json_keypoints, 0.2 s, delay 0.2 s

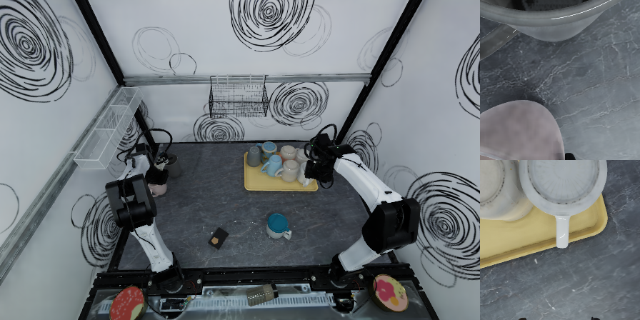R 354 -262 181, 32 -6 -95, -33 -94 -5, 40. L 412 425 84, 26 -5 -96, -17 -99 1, 10. Camera -131 69 875, 65 -2 -76, -3 -100 0
{"right": {"points": [315.8, -253.9, 294.3, 364.0, -233.3, 182.3, 344.0, -290.1, 179.4]}, "left": {"points": [379.8, 431.5, 199.3, 409.0, 410.2, 83.9, 414.1, 439.8, 83.6]}}

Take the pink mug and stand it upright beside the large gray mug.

{"right": {"points": [340.8, -261.7, 244.2, 395.8, -238.1, 136.0, 376.5, -294.1, 130.3]}, "left": {"points": [380.0, 431.9, 194.1, 406.7, 396.4, 78.7, 416.9, 455.3, 78.4]}}
